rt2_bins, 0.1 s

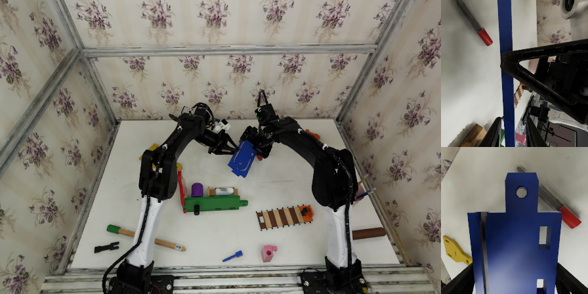R 491 -77 109, 37 35 -86, -40 -77 -49, 84. L 452 -9 133, -15 -86 -49, -15 -47 87, 27. Camera -149 59 875, 64 -2 -77, -2 -100 0

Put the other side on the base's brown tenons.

0 128 128 128 128 128 128 64 128 126 127 128 128 128 183
